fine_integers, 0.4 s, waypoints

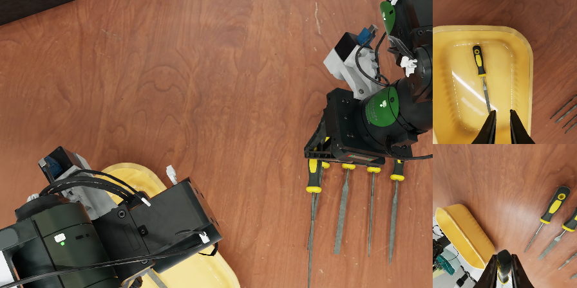R 345 -84 106, -19 49 -85, 14 -84 -52, 16. L 211 104 121, 27 2 -96, 72 -66 19, 16. Camera 144 0 756, 28 5 -96, 18 -98 0
34460,-8365,10645,-25847,-2579,1931,1650,21107,10353,12127,27586,12458,3946,1615

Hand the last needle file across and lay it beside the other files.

37711,-17765,6896,-26339,-1480,1872,0,20275,11633,4277,28142,15403,3719,1656
